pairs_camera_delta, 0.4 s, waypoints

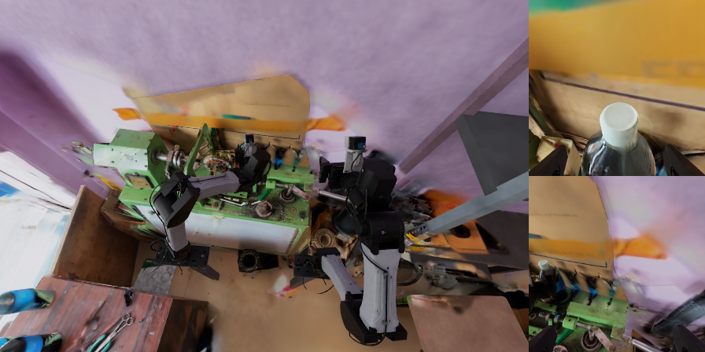R 213 -49 635, -10 -62 78, 99 -7 7, 93. L -69 -128 942, -19 -71 67, 98 -13 14, 77. Camera 1033, 2 -51 -86

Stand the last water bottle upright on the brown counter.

R: position x=+0 y=+0 z=+0 rotation rx=-0.1 ry=+0.0 rz=+0.0 grip=+1 | L: position x=+0 y=-27 z=+14 rotation rx=+0.3 ry=+1.3 rz=+0.7 grip=-15
